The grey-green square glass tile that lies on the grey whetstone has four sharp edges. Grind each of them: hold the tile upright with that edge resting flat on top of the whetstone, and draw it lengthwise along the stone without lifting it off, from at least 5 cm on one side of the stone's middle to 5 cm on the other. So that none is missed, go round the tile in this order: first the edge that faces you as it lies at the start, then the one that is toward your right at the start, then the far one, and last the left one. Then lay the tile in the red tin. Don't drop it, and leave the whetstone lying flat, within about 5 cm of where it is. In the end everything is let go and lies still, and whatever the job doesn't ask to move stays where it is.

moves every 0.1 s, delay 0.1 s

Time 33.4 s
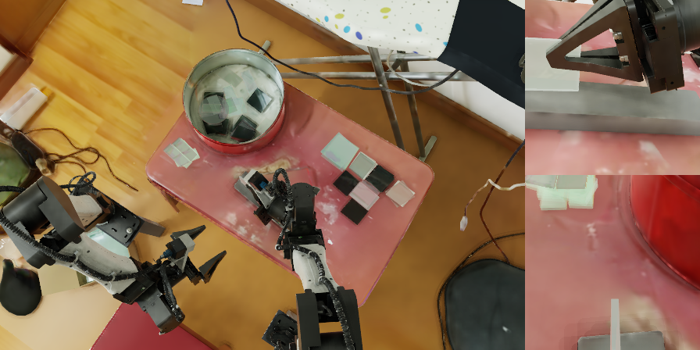C577 R485743299433545559566502575002 L468733262575517563566479428078

R500506502506499504499
R500505501505499504499
R500505501505499504499
R500508500504499504499
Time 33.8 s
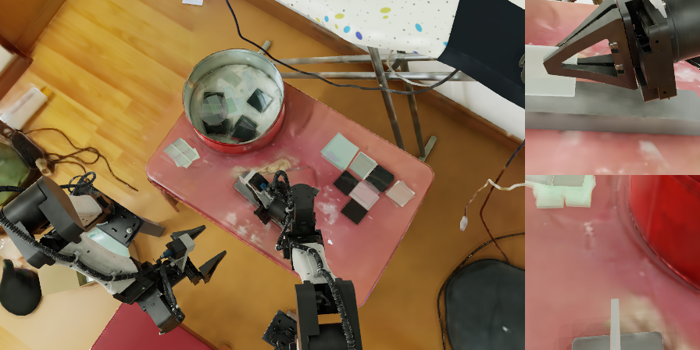C577 R485745299432543560566500575002 L468733262575517563566479428078

R501510499503499503499
R501510498502499503499
R501510496
R502510495
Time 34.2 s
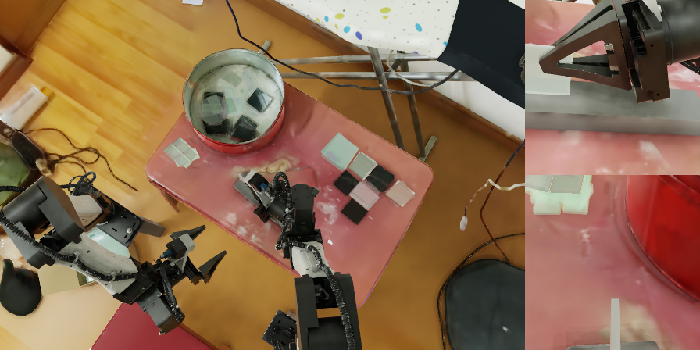C577 R485745300431540561566499575002 L468733262575517563566479428078

R502510495
R502510495
R502510495
R502509495
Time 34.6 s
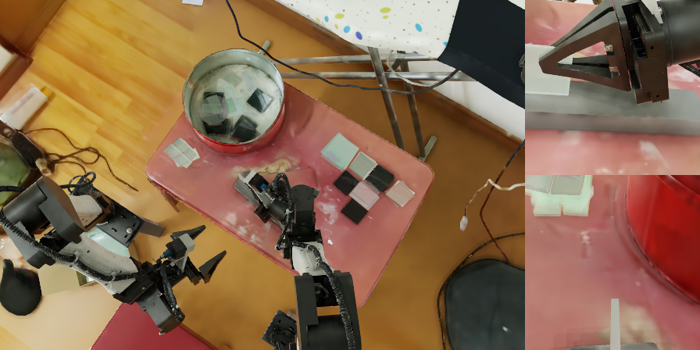C577 R485745300431539561565498576002 L468733262575517563566479428078

R501509496
R501509496497501500499
R501509496496501500499
R501509496496501500499
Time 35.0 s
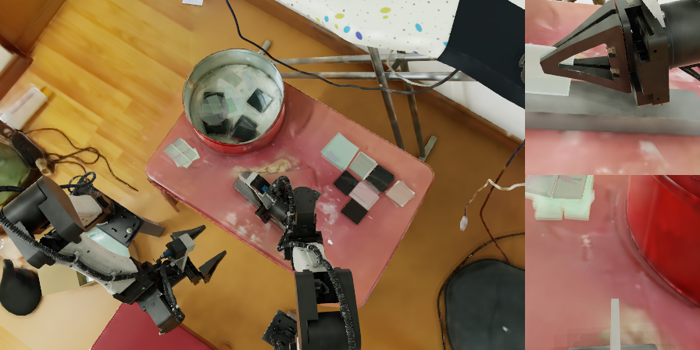C577 R485745300430536561565497576002 L468733262575517563566479428078

R501509496496501500499
R501509496496500500499
R501509496496500499499
R501509497496500499499
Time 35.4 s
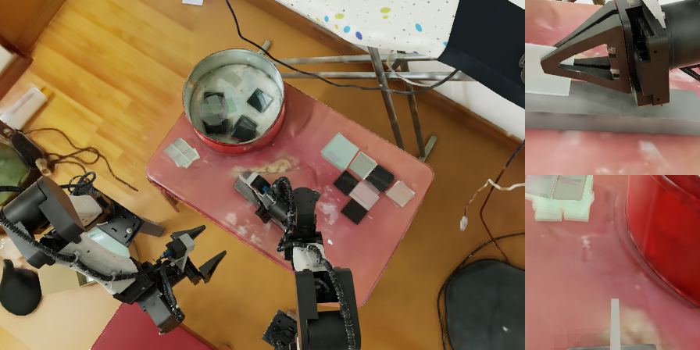C577 R485745300430536562565497576002 L468733262575517563566479428078

R504507494495500498499
R506506492494500497499
R508504490493500496499
R511505488493501496499
R513505486494501496499
R514504486496500497499
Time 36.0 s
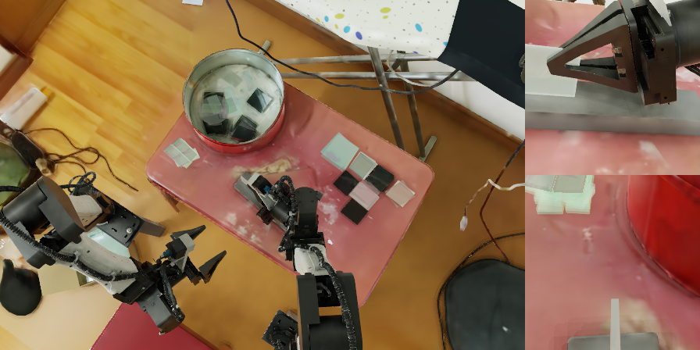C577 R486745299430538561565499576002 L468733262575517563566479428078

R514504486497500497499
R513505485497500497499
R512504485497500497499
R512505485497500497499
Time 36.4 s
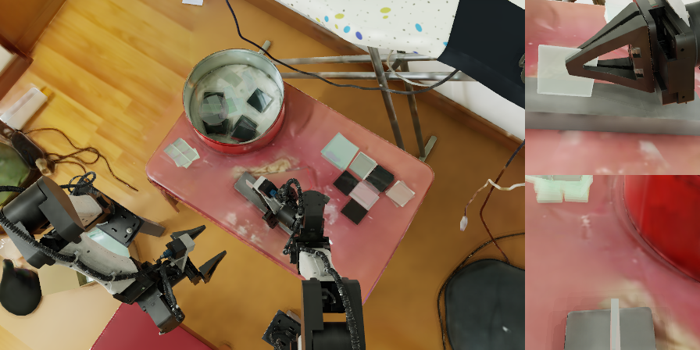C577 R490745297431538561566500575002 L468733262575517563566479428078

R512505485497500497499
R512505485497499497499
R512505484496499497499
R510505486496500497499
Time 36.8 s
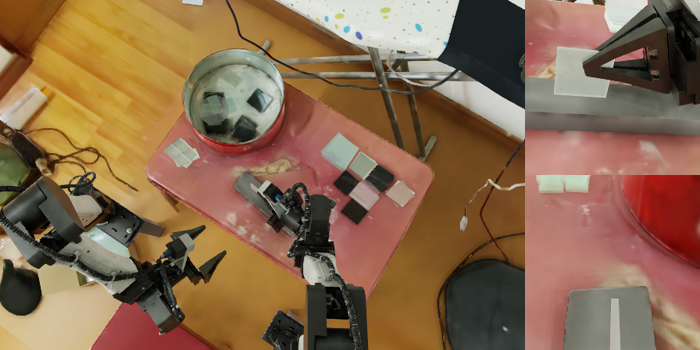C577 R493745294431539561566499575002 L468733262575517563566479428078

R510505486496500497499
R510505485497500497499
R512505484497500497499
R512505484497500497499
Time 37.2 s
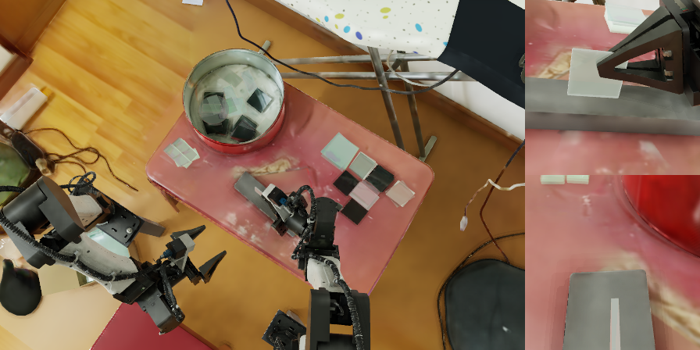C577 R495745292431539561566499575002 L468733262575517563566479428078

R512505484497500498499
R511505484497499498499
R511505484496500498499
R511505484496500498499
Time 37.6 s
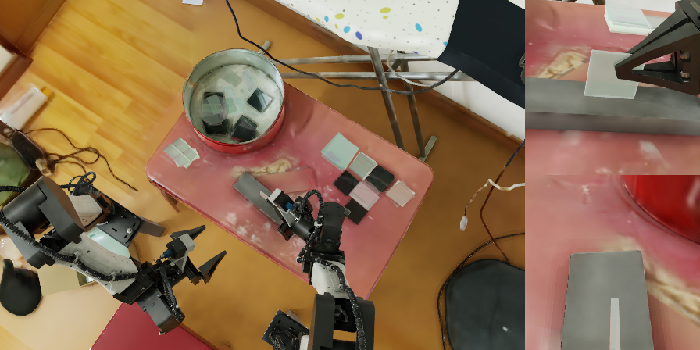C577 R499745290431539561566499575002 L468733262575517563566479428078

R511505484497500498499
R511505484497500497499
R508505485497499497499
R509505485496499497499
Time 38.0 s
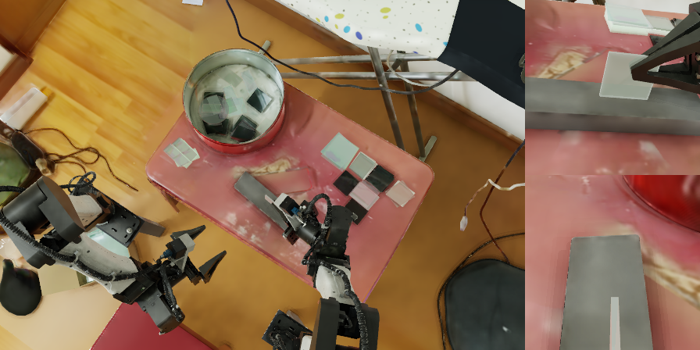C577 R502745287431539561566499575002 L468733262575517563566479428078

R509505485497500498499
R510505484496500498499
R510505484497500498499
R510505484497500498499
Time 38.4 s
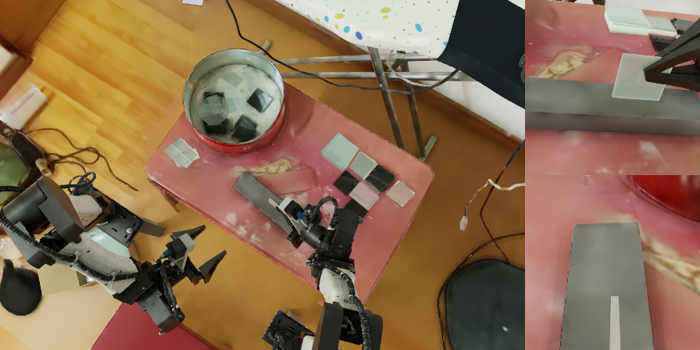C577 R504746285431539561566499576002 L468733262575517563566479428078

R511505484497500498499
R510505483497500498499
R510504483496500498499
R510504483496500498499
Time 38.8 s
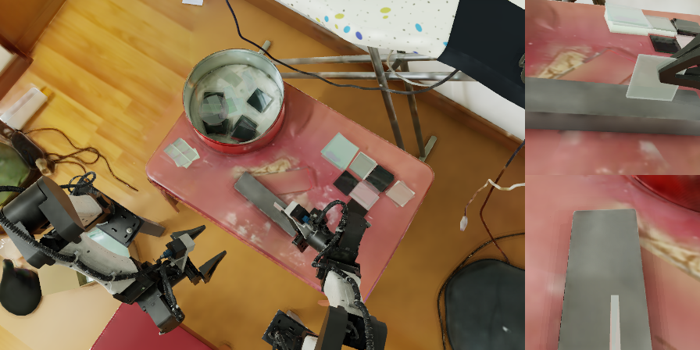C577 R508746283431539561566499575002 L468733262575517563566479428078

R510505483496500498499
R508504486497500498499
R507504486497500498499
R508504486497500498499
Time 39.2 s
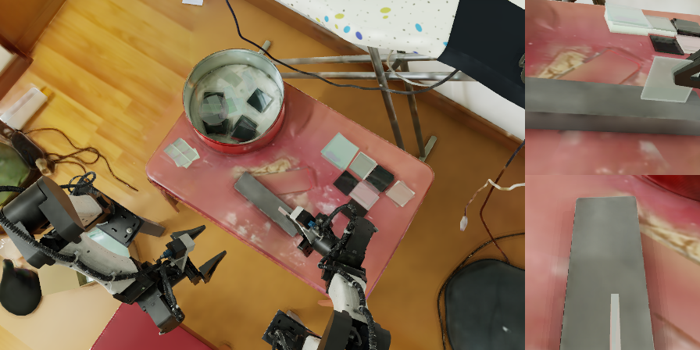C577 R510746280431539561565499576002 L468733262575517563566479428078

R510504485497500498499
R508504486497500498499
R504500490497500498499
R501496494498501498499
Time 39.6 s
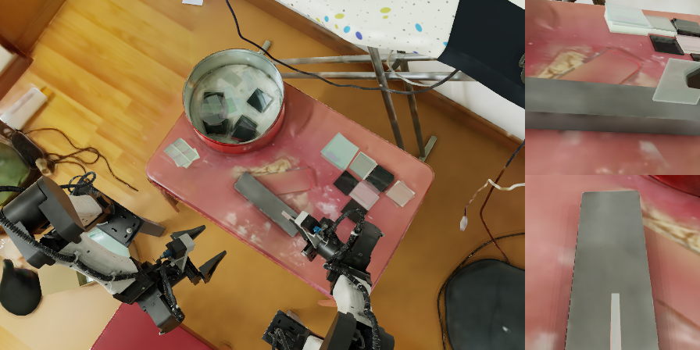C577 R512746278429537560565499576002 L468733262575517563566479428078

R500495497
R499495499499501499514
R498494500500501500507
R499494501496501494500
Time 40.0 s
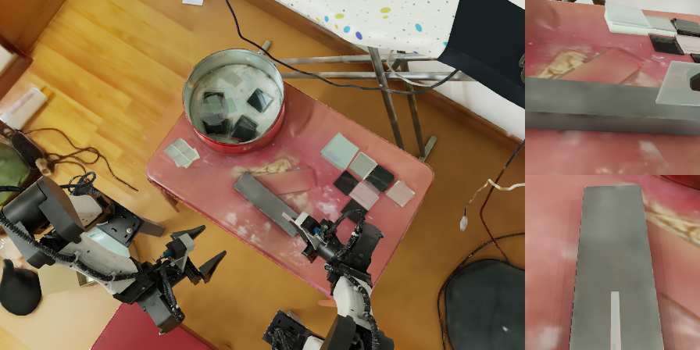C577 R512746276430539560566502576008 L468733262575517563566479428078

R500492503493500487500
R501489506491499481500
R503489506489498477500
R504491504488498476500
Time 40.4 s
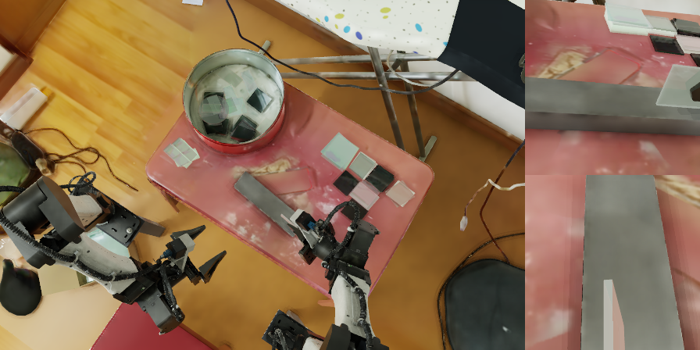C577 R512748276435553554567506574007 L468733262575517563566479428078

R505493501487498475500
R505492500487498475500
R506490500487498475500
R507489502488498475500
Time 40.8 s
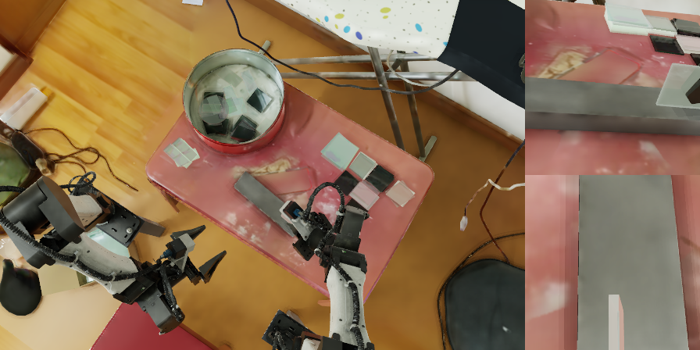C577 R512750275447574541566505575007 L468733262575517563566479428078

R508489502487499475500
R508491501486500475500
R507494500484501476500
R507494500484501476500
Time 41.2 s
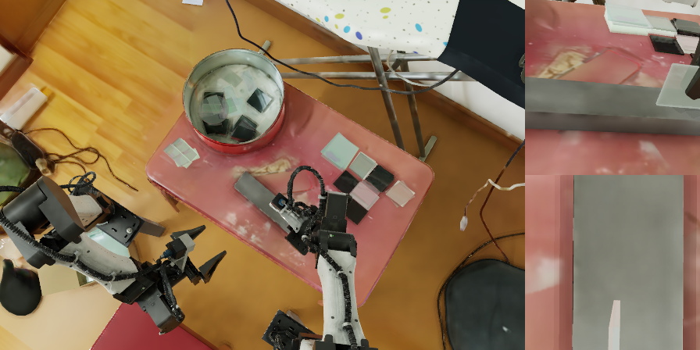C577 R512750275465590527564501577007 L468733262575517563566479428078

R508492500485501476500
R508491501485501476500
R507490500485501476500
R506490501485501476500
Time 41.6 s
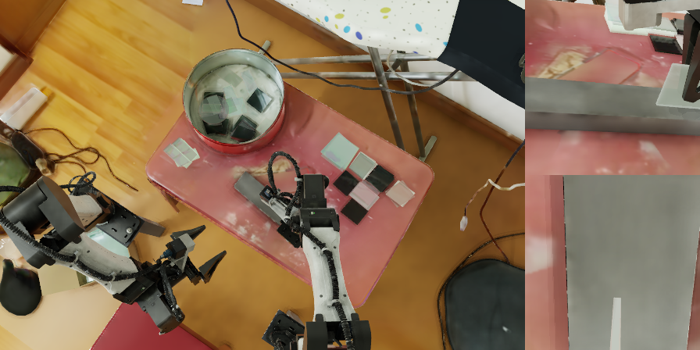C577 R513751275486599510563501577007 L468733262575517563566479428078

R506489499485501476500
R505488500485501476500
R504487500484501476500
R503486500486501478500
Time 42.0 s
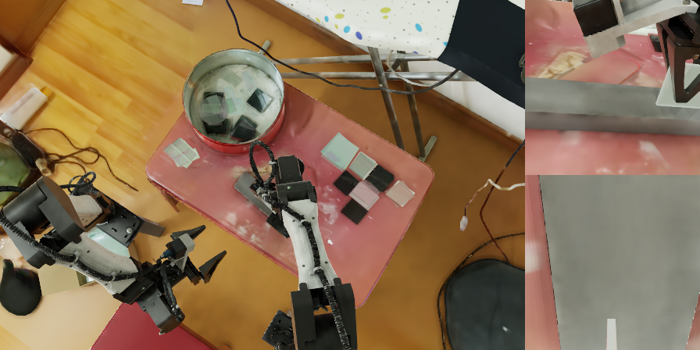C577 R512753277507600493563501578007 L468733262575517563566479428078

R502485499488501480500
R502484498489501482500
R503484498491500485500
R504484497494500490500
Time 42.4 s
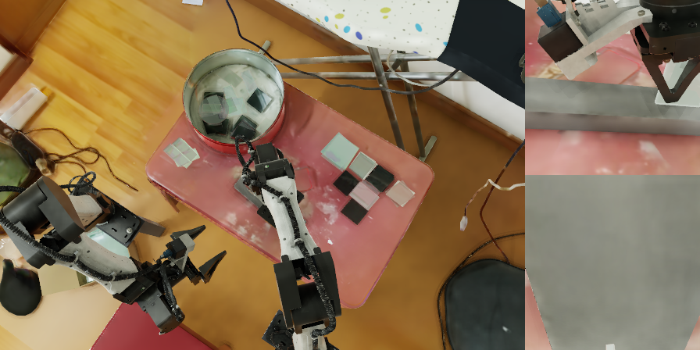C577 R511753278523595480564500577007 L468733262575517563566479428078

R505484495497499493500
R505483496499499495500
R503484499500499496500
R502485500500498497500
